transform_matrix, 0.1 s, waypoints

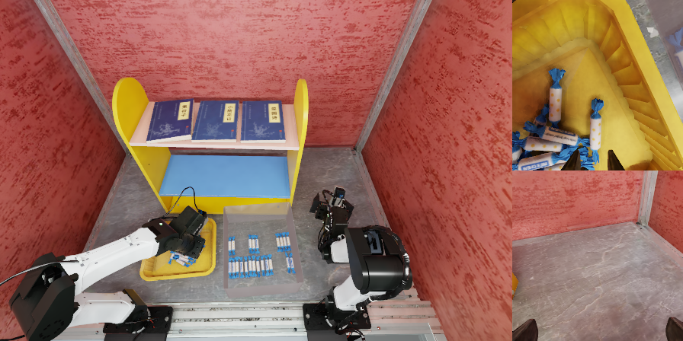R 372 -344 115, 95 -21 -23, -23 -97 -5, 93. L 211 149 70, 27 -12 -96, -38 -92 0, 20. Camera -118 -62 887, 63 0 -77, -1 -100 -1
right matrix: 0.212 -0.229 0.950 0.372 -0.098 -0.972 -0.212 -0.344 0.972 -0.048 -0.228 0.115; gripper: 0.093
left matrix: 0.883 -0.383 0.271 0.211 -0.365 -0.924 -0.116 0.149 0.295 0.003 -0.956 0.070; gripper: 0.020

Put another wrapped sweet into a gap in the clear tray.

right matrix: 0.211 -0.229 0.950 0.372 -0.098 -0.972 -0.212 -0.344 0.973 -0.049 -0.228 0.115
left matrix: 0.889 -0.374 0.264 0.212 -0.358 -0.927 -0.110 0.149 0.286 0.004 -0.958 0.044; gripper: 0.021
